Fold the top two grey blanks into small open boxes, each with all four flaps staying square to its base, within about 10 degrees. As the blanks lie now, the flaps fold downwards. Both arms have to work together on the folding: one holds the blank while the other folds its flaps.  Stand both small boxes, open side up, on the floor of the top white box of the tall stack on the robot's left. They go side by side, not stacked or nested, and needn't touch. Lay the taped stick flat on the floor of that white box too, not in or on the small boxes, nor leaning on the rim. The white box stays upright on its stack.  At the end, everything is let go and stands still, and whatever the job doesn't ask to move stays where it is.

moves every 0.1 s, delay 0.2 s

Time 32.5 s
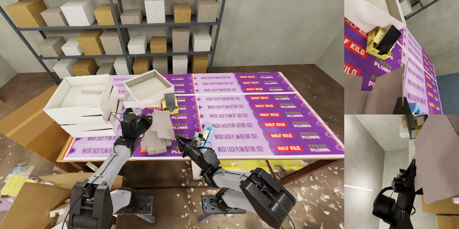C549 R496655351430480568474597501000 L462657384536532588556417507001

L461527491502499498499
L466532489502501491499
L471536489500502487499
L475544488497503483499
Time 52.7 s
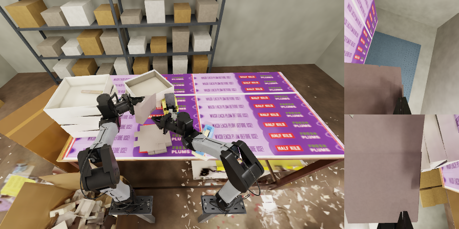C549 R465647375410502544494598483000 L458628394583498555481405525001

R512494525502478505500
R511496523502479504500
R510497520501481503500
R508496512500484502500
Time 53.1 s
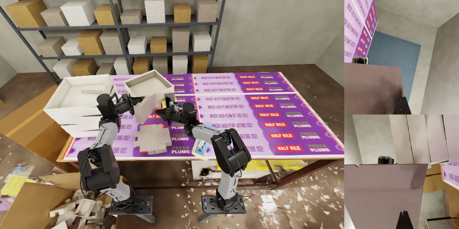C549 R469648387404498529493598484000 L458628394583498555481405525001

R502493509501485503500
R499492508501487503500
R498494508500489502500
R500495508500491501500
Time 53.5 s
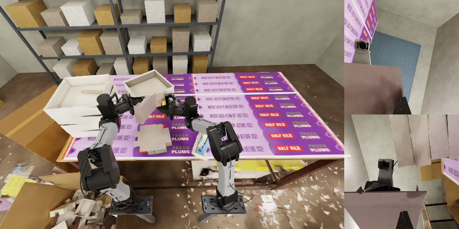C549 R469649393401495515493598484000 L458628394583498555481405525001

R501493508501493502500
R502494508500494502500
R502495508500495501500
R502496509499495501500
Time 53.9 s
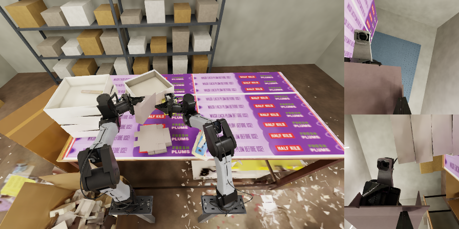C549 R467649396400494506493598484000 L458628394583498555481405525001

R503495508500496501500
R505496506
R506495504
R506494503
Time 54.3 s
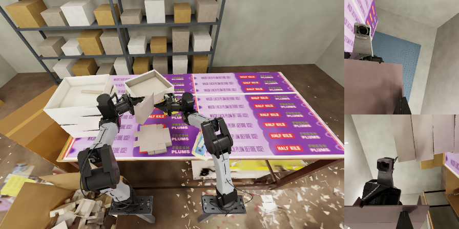C549 R466649397400493501493598484000 L458628394583498555481405525001

R506494503
R505496503
R503498502
hold
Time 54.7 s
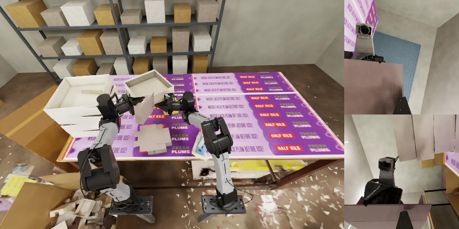C549 R467648398400493500493598484000 L458628394583498555481405525001

hold
hold
R487499502
R474498504
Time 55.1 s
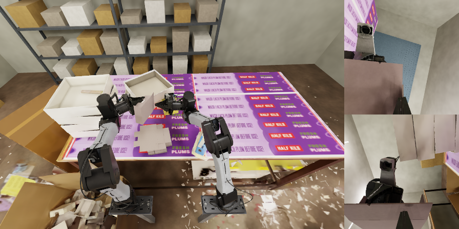C549 R467648398400492500493598483000 L458628394583498555481405525001

R470498499
R468498490
R476498486
R484497488
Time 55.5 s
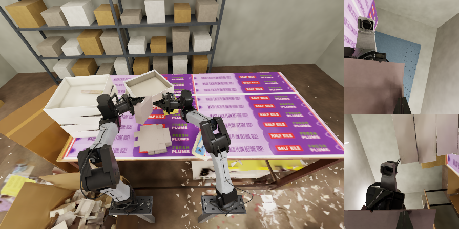C549 R463647400400492500493598482000 L458628394583498555481405525001

R490496488
R491496486
R491495483
R491490481
